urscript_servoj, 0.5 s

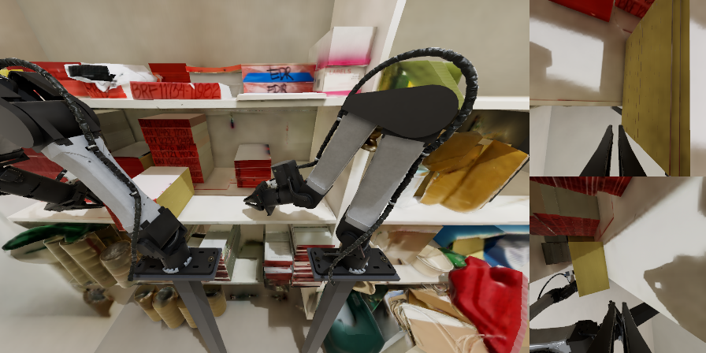R joints 50 86 14 45 -16 80, 188 62 65, 34 83 -44, -14 -42 -90, 10. L joints 81 114 85 -74 33 77, 140 531 89, 50 -27 -82, 4 -94 34, 9. Camera -247 0 413, 87 0 -49, 0 -100 0
servoj([0.8660, 1.4988, 0.2440, 0.7803, -0.2824, 1.3989]) # right
rq_move(227) # right
servoj([1.4169, 1.9855, 1.4752, -1.2932, 0.5673, 1.3435]) # left
rq_move(229) # left

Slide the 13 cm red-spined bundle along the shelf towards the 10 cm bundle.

servoj([0.8735, 1.4776, 0.2037, 0.7986, -0.3371, 1.3926]) # right
servoj([1.4204, 1.9878, 1.4603, -1.3760, 0.6042, 1.3519]) # left
rq_move(227) # left
